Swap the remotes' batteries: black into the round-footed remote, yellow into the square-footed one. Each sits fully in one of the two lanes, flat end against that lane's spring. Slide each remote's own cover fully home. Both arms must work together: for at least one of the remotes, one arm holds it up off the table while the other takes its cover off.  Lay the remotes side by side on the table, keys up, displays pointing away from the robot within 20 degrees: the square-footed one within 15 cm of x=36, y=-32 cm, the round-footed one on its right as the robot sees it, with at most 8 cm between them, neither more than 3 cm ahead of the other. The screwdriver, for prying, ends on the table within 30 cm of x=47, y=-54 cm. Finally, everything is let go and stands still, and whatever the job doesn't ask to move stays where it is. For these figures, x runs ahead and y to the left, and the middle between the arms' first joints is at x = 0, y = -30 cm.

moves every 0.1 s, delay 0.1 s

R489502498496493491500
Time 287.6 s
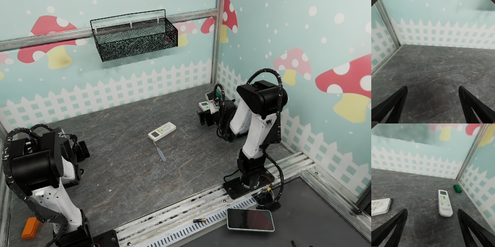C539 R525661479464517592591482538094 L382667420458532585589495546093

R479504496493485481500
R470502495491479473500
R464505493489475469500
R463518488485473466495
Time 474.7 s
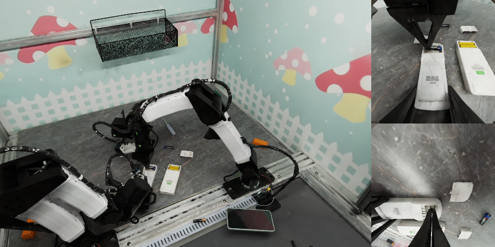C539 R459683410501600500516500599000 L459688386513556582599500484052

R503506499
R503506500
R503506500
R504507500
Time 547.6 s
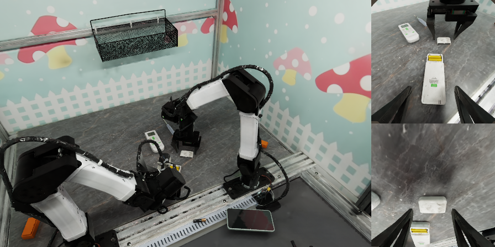C539 R500685430501600499599499484071 L482678387513559580599501484077

R500499502
R499499502
R499499502
hold
R499499502
R499499501
L501509500500502500500
L502517499500504500500
L502522499500504500500
L500527498499504502500
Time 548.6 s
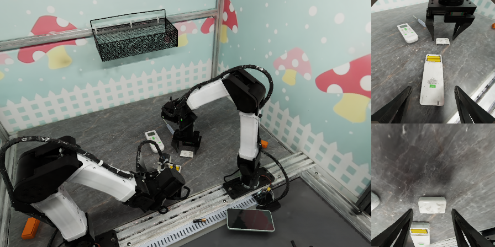C539 R501685430502600499599498484071 L483679387514558580599499483077

L501523499
L501520500
L500517500
L498515499
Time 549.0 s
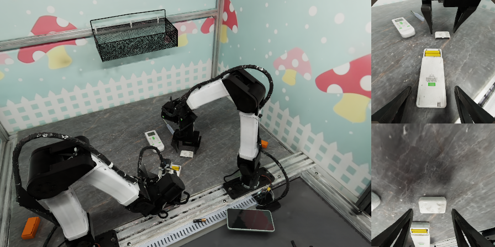C539 R500685430501600499599498484071 L483684387515559579598500481077

L498511499
L497509499
L497509499500501502460
L496509499500501503460
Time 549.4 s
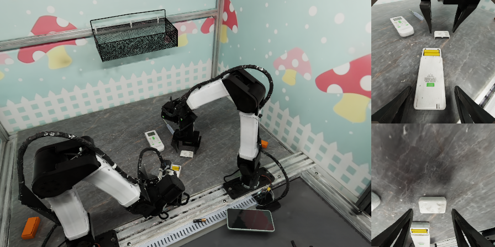C539 R500685430501600499599498484071 L484685387516558580598498481068

L495510498499501503460
L494510498499501503460
L494510498499501503460
L494510498498500503460
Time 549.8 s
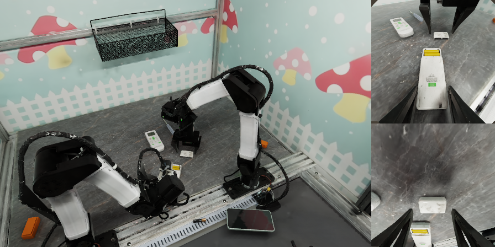C539 R500685430501600499599498484071 L484685387517557581598498481052

L494510497498500504490
L494510496497500504490
L494510496497500504490
L494510496496501504490
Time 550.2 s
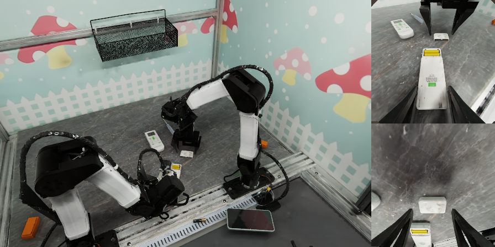C539 R500685430501600499599498484071 L484685388517555581598498481052

L494510496496501504490
L494510496496501504490
L494510496496501504490
L494509496497500504490
L494509496497500504490
L494509496497500504490
L495509496497501504490
L495509496497501503490
L495509496497501504490
L494509496497501504514
L494509496497500504512
L494509496497500504511
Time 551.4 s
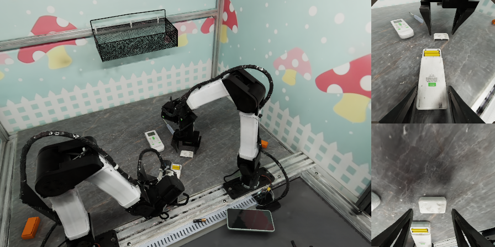C539 R500685430501600499599498484071 L483687387516557580598499481058

L501497501
L501497501
L501497501
L501497501
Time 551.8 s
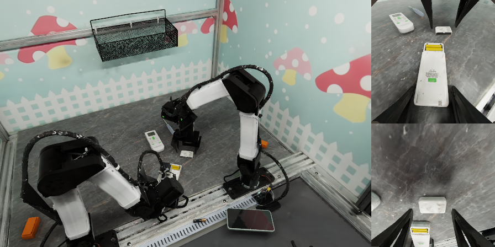C539 R500685430501600499599498484071 L483688386515559579598500481064

L501498501
L501498501
L501498501
L501498501
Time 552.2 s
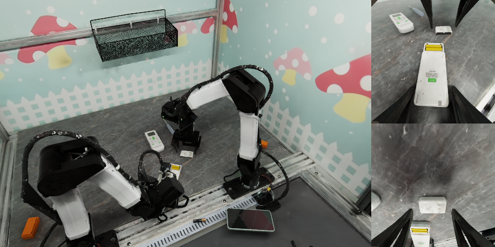C539 R500685430501600499599498484071 L483688386515559579598501481064

L501498501
L501498501501500499460
L501498501501500499460
L501498501501500499460
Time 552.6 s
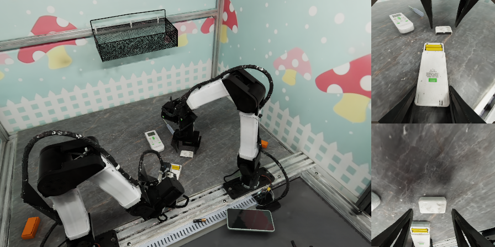C539 R500685430501600499599498484071 L483688386515559579598501481054

L501498501501500499460
L501498501500500499460
hold
hold
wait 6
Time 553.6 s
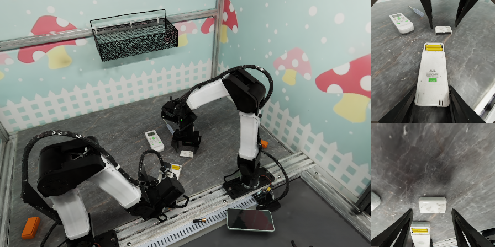C539 R500685430501600499599499484071 L483688386515559579598501481054

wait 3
R501503501
R502506501500499500500
R502508500
R503511498
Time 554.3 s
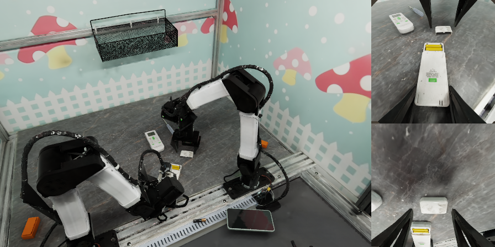C539 R500685431500600500599500484071 L483688387515559579598501480054

R504512497
R504513498
R504511498
R505511498
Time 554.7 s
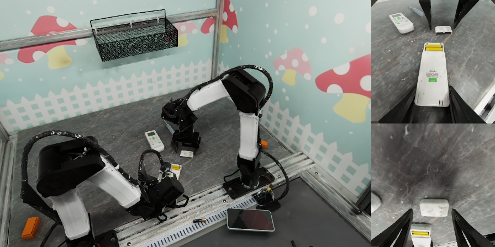C539 R500686431499600501599501484071 L483688387515559579598501480054

R505510497498498498500
R506509497498498497500
R505508497498499497500
R505508497498499497500
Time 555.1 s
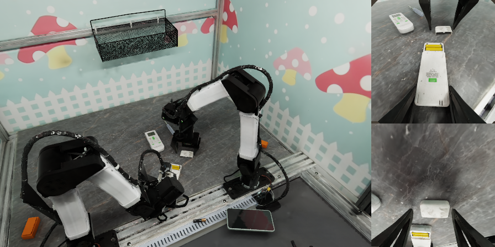C539 R500687431499600501599501484071 L483688387515559579598501480054

R505507497498499498500
R504505498
R502502499
hold
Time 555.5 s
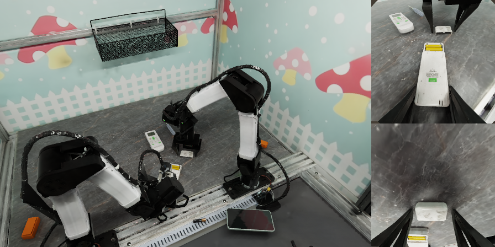C539 R501689430501600500599499485071 L483688387515559579598501480054

hold
R500500500500501500495
R500500500500501500495
R500500499500500500490
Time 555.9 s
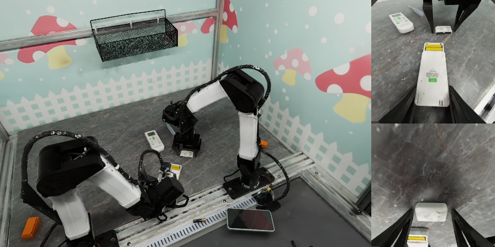C539 R501689430501600500599499486069 L483688387515559579598501480054

R500500499500500500490
R500500499500500500490
R500500499500500500490
R500500499500500500490
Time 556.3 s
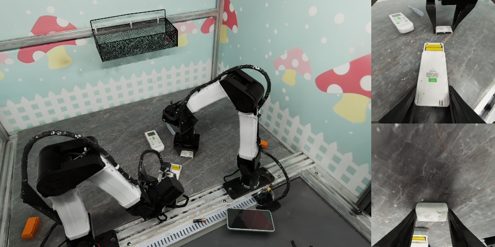C539 R501689430501600500599499486055 L483688387515559579598501480054

R500500499500500500490
R500500500500500500495
R500500500500500500495
R500500500500500500495
